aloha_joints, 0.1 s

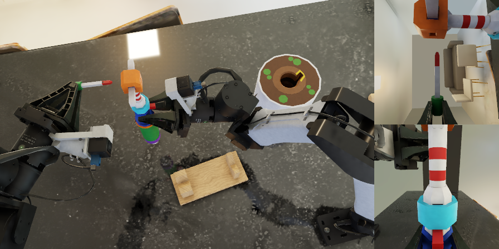R joints 43 114 58 73 -38 10, 306 78 259, 13 97 22, 99 -14 0, 30. L joints -21 57 51 4 16 91, 320 175 375, 80 -60 -4, -3 3 -100, 13. Camera 5 8 844, 39 -2 -92, -24 -97 -8
[-0.369, 0.996, 0.888, 0.062, 0.284, 1.588, 0.14, 0.744, 1.998, 1.017, 1.270, -0.664, 0.183, 0.32]

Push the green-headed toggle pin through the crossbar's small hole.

[-0.388, 0.962, 0.863, 0.082, 0.284, 1.602, 0.00, 0.744, 1.998, 1.017, 1.270, -0.664, 0.183, 0.00]
